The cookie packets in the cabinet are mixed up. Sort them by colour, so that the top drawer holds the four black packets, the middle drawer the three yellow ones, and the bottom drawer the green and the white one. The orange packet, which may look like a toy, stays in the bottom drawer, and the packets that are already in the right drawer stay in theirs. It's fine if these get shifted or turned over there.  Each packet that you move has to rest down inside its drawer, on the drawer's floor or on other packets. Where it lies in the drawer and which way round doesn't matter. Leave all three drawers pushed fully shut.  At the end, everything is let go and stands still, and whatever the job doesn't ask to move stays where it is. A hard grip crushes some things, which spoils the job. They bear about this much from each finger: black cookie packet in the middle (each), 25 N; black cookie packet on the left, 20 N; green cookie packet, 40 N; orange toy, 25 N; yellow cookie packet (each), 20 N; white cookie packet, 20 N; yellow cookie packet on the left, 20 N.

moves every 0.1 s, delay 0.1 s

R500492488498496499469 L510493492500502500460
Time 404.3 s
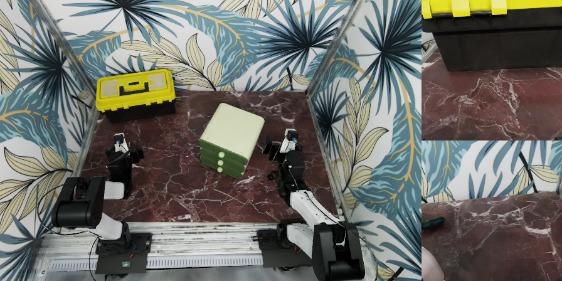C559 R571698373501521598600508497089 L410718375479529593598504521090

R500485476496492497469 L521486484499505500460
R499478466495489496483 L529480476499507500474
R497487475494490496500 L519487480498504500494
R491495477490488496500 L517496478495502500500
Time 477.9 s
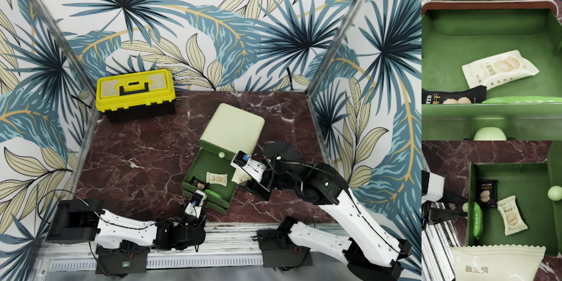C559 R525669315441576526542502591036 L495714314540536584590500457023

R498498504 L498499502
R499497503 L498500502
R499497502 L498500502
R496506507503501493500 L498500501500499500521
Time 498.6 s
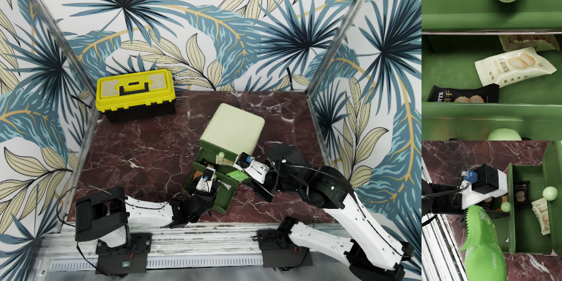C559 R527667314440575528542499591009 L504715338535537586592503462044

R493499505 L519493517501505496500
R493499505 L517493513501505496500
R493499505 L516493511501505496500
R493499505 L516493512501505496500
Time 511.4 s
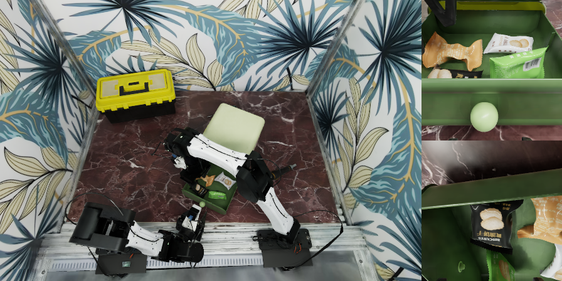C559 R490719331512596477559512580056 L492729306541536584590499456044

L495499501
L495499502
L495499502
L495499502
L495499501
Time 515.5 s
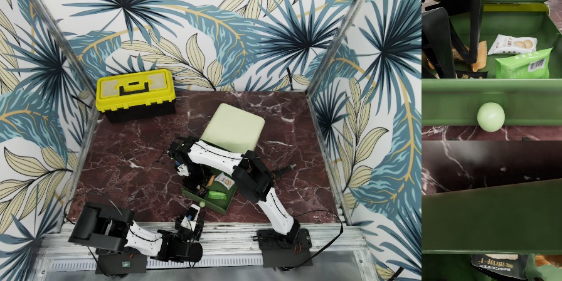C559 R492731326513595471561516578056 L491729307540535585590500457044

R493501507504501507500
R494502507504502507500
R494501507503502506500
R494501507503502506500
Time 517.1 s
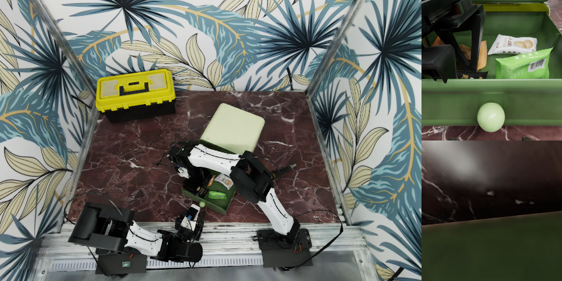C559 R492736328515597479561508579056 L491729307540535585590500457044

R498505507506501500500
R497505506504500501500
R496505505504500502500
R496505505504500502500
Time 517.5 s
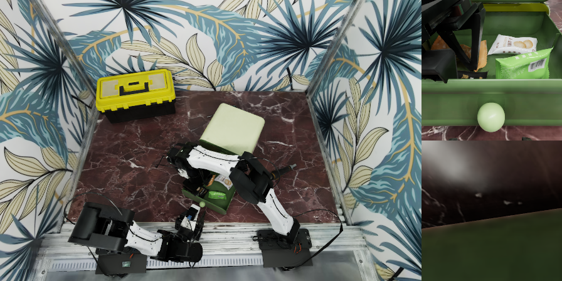C559 R492736328517597481562505579056 L491729307540535585590500457044

R496505505503500502500
R496505505503500502500
R496505505503500502500
R496505505503500502500
R496505505503500502500
R496505505503500502500
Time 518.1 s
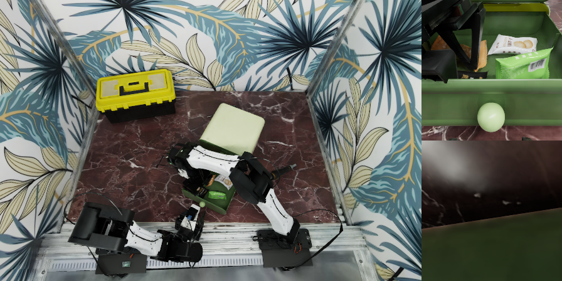C559 R492736329517597481562505578056 L491729307540535585590500457044

R497504504503500502500
R498504503
R499502501
hold
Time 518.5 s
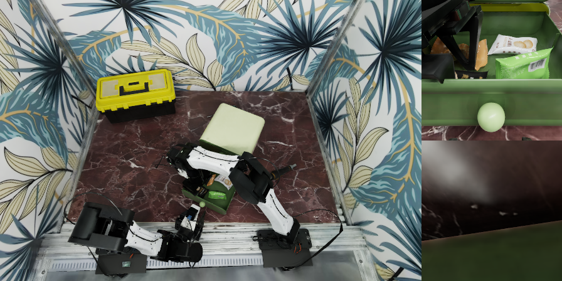C559 R492737330515597483562504579056 L491729307540535585590500457044

hold
R500500500500500501495
R500500500500500501495
R499500499500500501494
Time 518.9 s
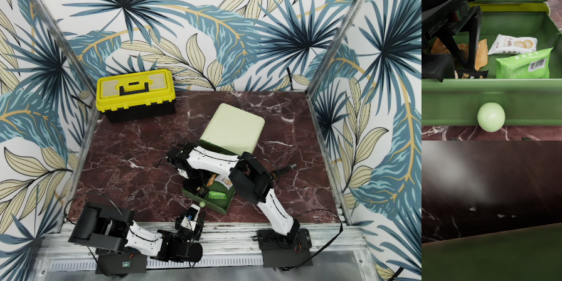C559 R492738330516597484562502579053 L491729307540535585590500457044

R499500499499500501494
R499500499499500501494
R498499499499500501494
R498499499499500501494
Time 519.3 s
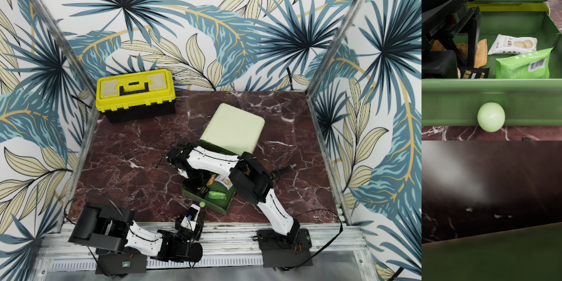C559 R492738330516598485562502579045 L491729307540535585590500457044

R499500499499500501494
R499500499
R499500499
hold
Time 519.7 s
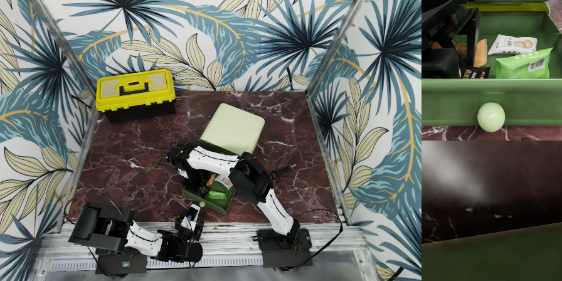C559 R492738330516598485562502579041 L491729307540535585590500457044

hold
hold
hold
R499500499
R499500499
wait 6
R502488499499498501500
R506476499499496501500
R509463499500493502500
R513450500502492502500
R513439501507492506500
R512433500509493509500
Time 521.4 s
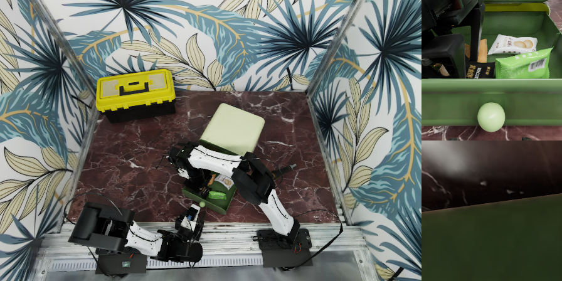C559 R493730328514597483557506582041 L491729307540535585590500457044

R512435499511494511500
R518442496511495510500 L503501505
R522449494511495510500 L505502511
R521454494511495510500 L508502513
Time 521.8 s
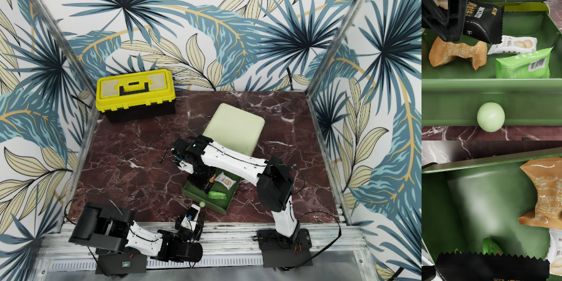C559 R496713326501600491553507584041 L491729308539535585591502458044

R522455495513496513500 L511502515
R523455496515496515500 L516501514498503498500
R520462498514497514500 L516501512498503497500
R519460500515498515500 L518500514498504497500
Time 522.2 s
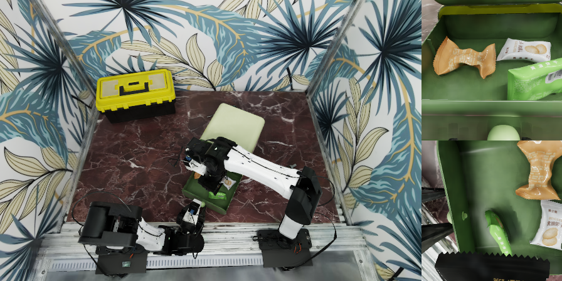C559 R504701322488599499549507587041 L492731314536535586592503460044

R519461500515498516500 L520499517498504497500
R518466500513498514500 L520497517498504496500
R519462500514498516500 L523497521499504497500
R520460500515499517500 L525497526499504497500
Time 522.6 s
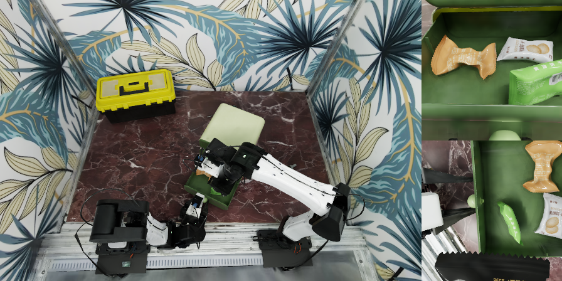C559 R510691319473596507546507588041 L494732320536535586592503460044

R518465500514499515500 L524496524499504497500
R519461500514499516500 L525495526499504497500
R520460500515499516500 L526495527499505497500
R518465500513499514500 L525495525500504497500
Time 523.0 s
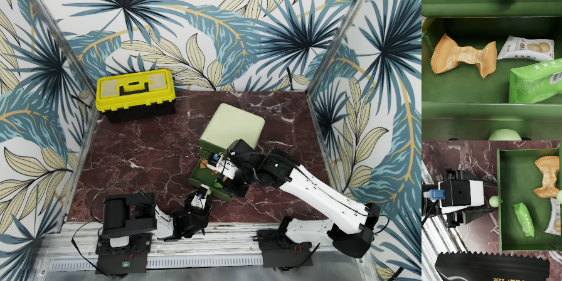C559 R517682317458589515544506589041 L499732329536536586592503461044

R519463498514498515500 L525495527500505497500
R520462498514498516500 L525495527500505497500
R519466498513499514500 L525494526500505497500
R511474499511499510500 L524493525500504496500
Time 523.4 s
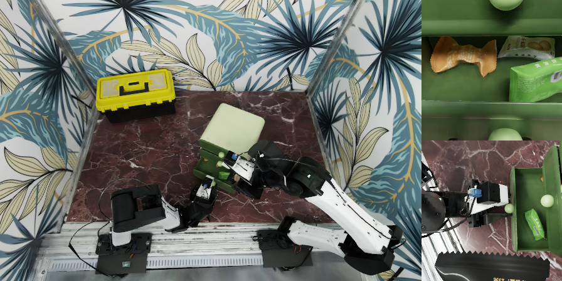C559 R524672315444580523543504590041 L503733338536537586592503461044

R504485501507499505500 L523494522500505496500
R501491504505500502500 L522493521500504496500
R500493506505501502500 L521493518500504497500
R501493507505501501500 L517493512500504497500
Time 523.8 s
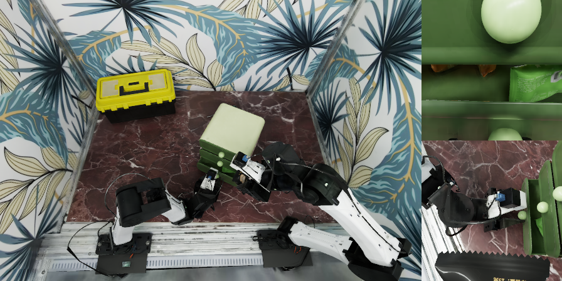C559 R525669314440577524541504591041 L507733345536537586592503461044

R502492507505501502500 L516494509500505497500
R502492507505502502500 L515495509500505497500
R502492506505502502500 L516495510500504497500
R501492506505502501500 L515494508500504496500
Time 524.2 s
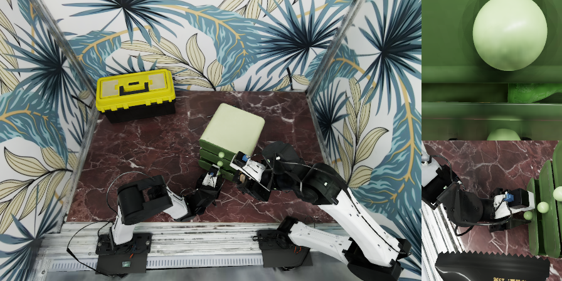C559 R525669314440576523541504591041 L508732348536537586592503460044

R501492506505502501500 L514494508500504496500
R501492506505502501500 L514494508500504496500
R502492507506502501500 L515494510500503496500
R502492507506502502500 L514494508500503496500
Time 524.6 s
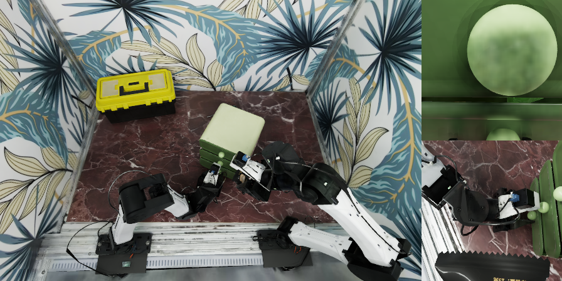C559 R525669314440577523541504591041 L509733349536537586592503460044

R502492507506502502500 L512494505500504497500
R502492507505502501500 L511494502500504497500
R501492507505502501500 L511494502500504497500
R501491506505502501500 L510494502500503497500
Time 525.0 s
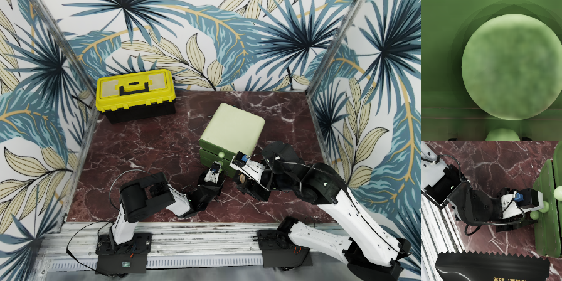C559 R525670314440577523540504591041 L510733350536537585592503460044

R501491506506502502500 L511493502500503496500
R502490506506502502500 L511493502500503496500
R502491507506502502500 L511493502501503496500
R501491507505502501500 L510493502501503496500
R501491507505502501500 L510493502501503496500
R501491506506502502500 L510493502501503496500
R502490506506502502500 L510493502501503496500
R502491507506502502500 L510493502500503496500
R501492507505503501500 L510492502500503496500
R501491507505502501500 L508492502501502496500
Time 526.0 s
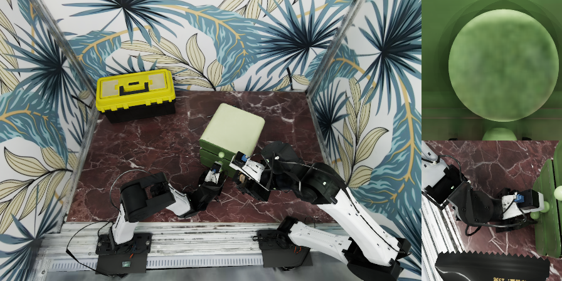C559 R525670314440577523540504591041 L511733350538537585591503459044

R501491507505502502500 L506493502501502497500
R502491507506503502500 L506494502501502497500
R502490506506502502500 L506494502501501497500
R501491506506502502500 L505494502501501497500
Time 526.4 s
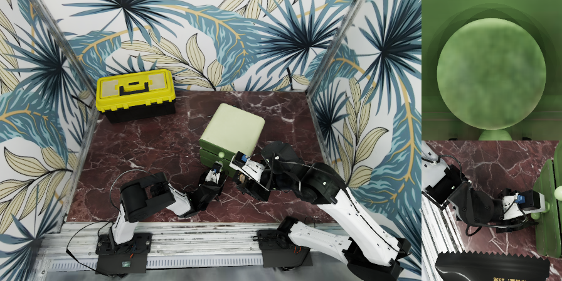C559 R525670314440577523540504591041 L511733350538537585591503458044

R502492507505503501500 L505494503501501497500
R502491507505503501500 L505494502501501497500
R501492508505503501500 L505494502500501497500
R502491507506503502500 L505494502500501496500
R502491507506503502500 L505494502500501496500
R502491507506503502500 L505494502501501496500
R501492508505502501500 L505494503501501497500
R501492508505502501500 L505494503501501497500
R501492507505503501500 L505494503500501497500
R502490506506502502500 L505494503500501497500
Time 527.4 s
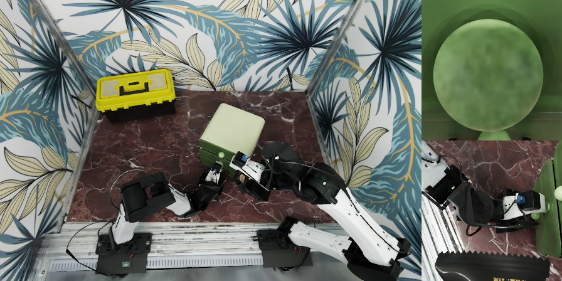C559 R525670314440577523540504591041 L511733350538537585591503458044

R502490506506502502500 L505494503500501497500
R502491507506503502500 L505494502501501497500
R501491507505502501500 L504494502501500497500
R502492508505503501500 L504494502501500497500
R502491507505503501500 L504494502501500497500
R502490506506502502500 L504494502501500497500
R502490507506502502500 L504494502501500497500
R502491507506503502500 L504494502501500497500
R502491507506502502500 L504495502
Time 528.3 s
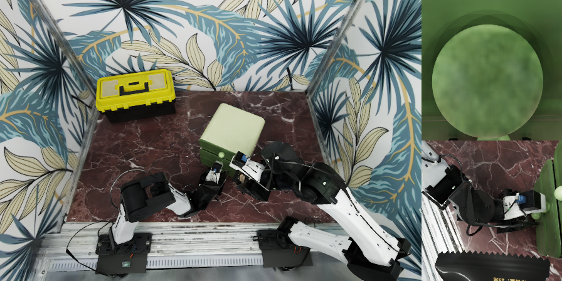C559 R525670314440577523540504591041 L512732351539537585590502457044

R501491507505502501500 L502496501
R501492507505503501500 L501498501
R501491506505502501500 L501498501
R502490507506503502500 L501498501
R502491507506503502500 L501498501
R502490507506503502500 L502498501
R502491507505503501500 L501498501
R502492508505503501500 L501498501
R502491507506502502500 L501498501
R502491507506502502500 L501498501
R501491507506502502500 L501498501
R501492507505502501500 L501498501
R501492507505502501500 L501498501
R501491507505502501500 L501498500
R502491506506502502500 L495498488
R502490506506502502500 L489498475
R502490506506502502500 L484488468
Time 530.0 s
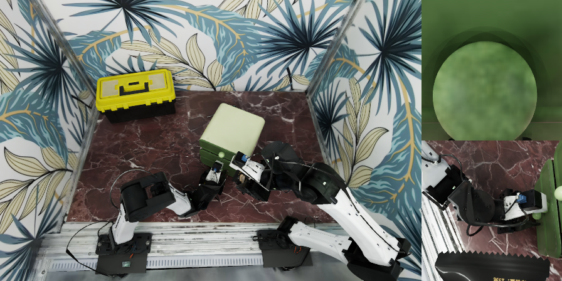C559 R525670314440577523540504591040 L511732350540535585590501457044

R501492507505502501500 L480478465
R501491507505502502500 L484462478
R502491507506502502500 L486459489499497501500
R502491506506502502500 L486472494498497505500
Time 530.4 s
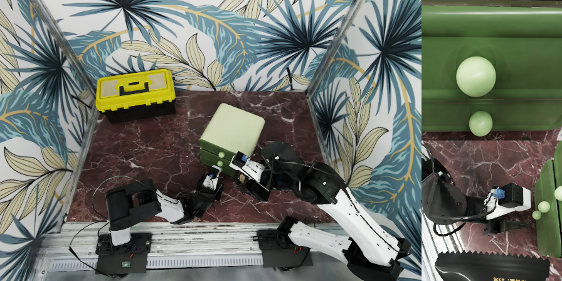C559 R525670314440577523540504591040 L510719342544530585589495456044

R501491506506502501500 L487477495497498508500
R501492507505502501500 L489476495497498509500
R502492508505503501500 L489477495497498509500
R502491507506503502500 L490472495498498508500
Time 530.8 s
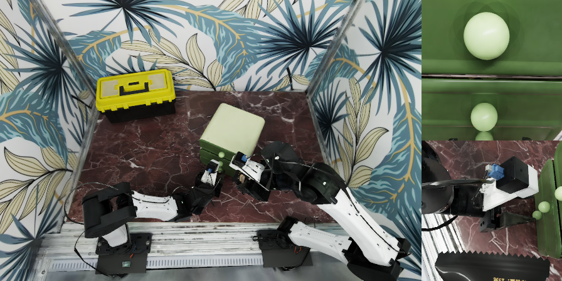C559 R525670314440577523540504591040 L510706342543530585590495456044

R502491506506502502500 L489474495497499508500
R502491507506503502500 L489477494497499509500
R501492508505503501500 L493484500497499508500
R501492508505503501500 L496492506497499508500
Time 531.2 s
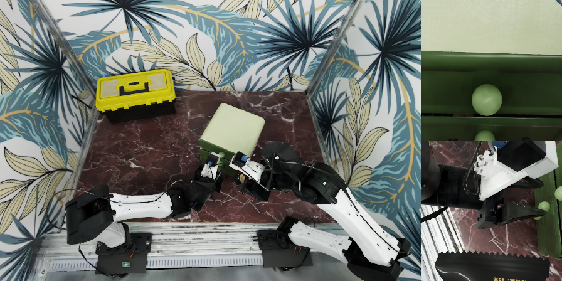C559 R525670314440577523540504591040 L510695343543530585590495457044

R502492508505503501500 L497500508497499508500
R502491507506503502500 L497504507497500508500
R502491507506503502500 L499510506497501508500
R502491507505503501500 L501513504497501508500
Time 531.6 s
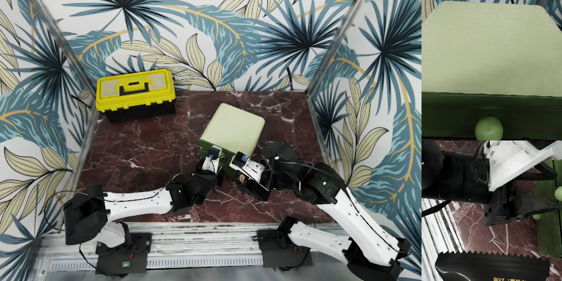C559 R525670314440577523540504591040 L510691346541531586591495458044

R501492508505503501500 L501513504498502508500
R502492508505503501500 L500512502498502507500
R502491507506503502500 L500510502498502506500
R502491507506503502500 L501508503499501506500
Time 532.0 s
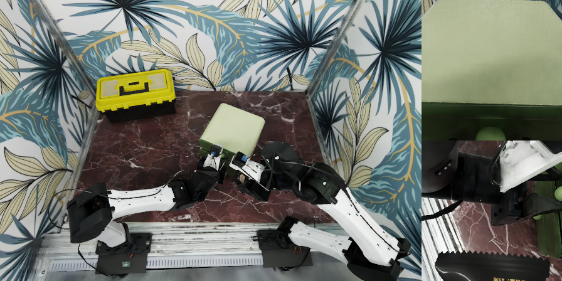C559 R525670314440577523540504591040 L511692349541533585591496458044

R502491507506503502500 L502507503499501506500
R502492508505503501500 L500507501499501505500
R502492508505503501500 L499507498499501505500
R502492508505503501500 L498507498499501505500
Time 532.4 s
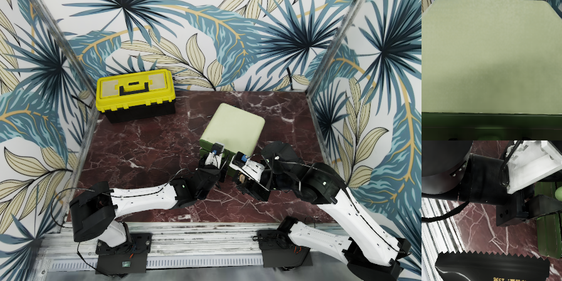C559 R525670314440577523540504591040 L512692350541533585591497458044

R502491507506503502500 L498507498499501505500
R502491507506502502500 L498507498499501505500
R502491507506503501500 L498507498498501505500
R501492507505503501500 L498507498498501505500
R501492507505502501500 L498507498499501504500
R502491508506503501500 L497507498499501504500
R502491507506503502500 L497507498499501504500
R502491507506503502500 L497507498499500504500
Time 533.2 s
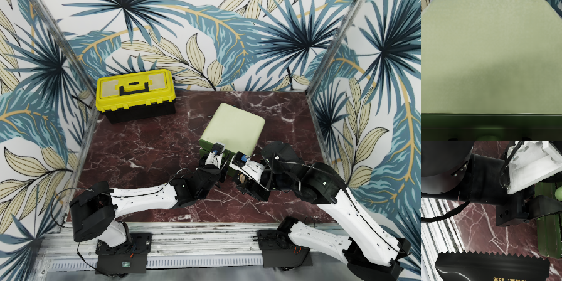C559 R525670314440577523540504591040 L512693350541533585590498457044

R502491508506503501500 L497507499499500504500
R502492508505503501500 L497506499499500504500
R502492508505503501500 L497506498499500504500
R502491507506503502500 L497507498499500504500
R502491507506503502500 L497507499499500504500
R502491507506503501500 L497507499499500504500
R501492508505503501500 L497506498499500504500
R501492508505503501500 L497506498499500504500
R502491507506503501500 L497507498499500504500
R502491507506503502500 L497506499499500503500
R502491507506503502500 L497506499499500504500
R502491508506503501500 L497507498499500504500
R502492508505503501500 L497507498499500504500
R502492508505503501500 L497507499499500504500
R502491507506503502500 L497507499499500504489
R502491507506503502500 L497506498499500504489
R502491507506503501500 L497506498499500503494
